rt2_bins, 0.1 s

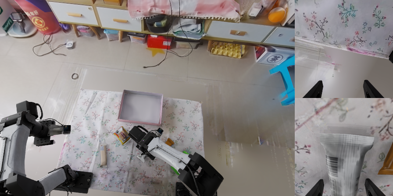R 176 -55 11, 0 0 -100, -53 -85 0, 64. L 180 410 124, -1 0 -100, -97 -24 0, 62. Camera 70 -48 920, 41 3 -91, 10 -99 2

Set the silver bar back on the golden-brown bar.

0 128 128 128 128 128 128 147 128 128 128 128 128 128 85
